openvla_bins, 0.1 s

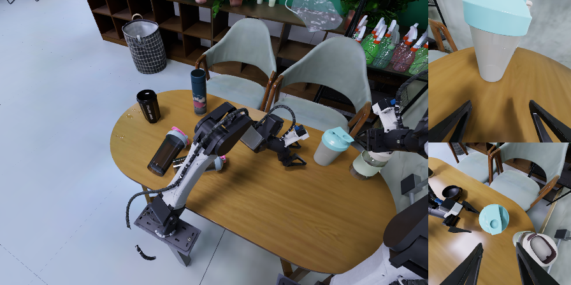R 476 -14 650, -11 -7 99, 99 -9 10, 54. L 344 48 824, 92 35 18, -10 65 -75, 92. Camera 714, 0 -63 -78

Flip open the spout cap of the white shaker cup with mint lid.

127 128 130 130 124 124 148 129 127 129 132 132 119 254
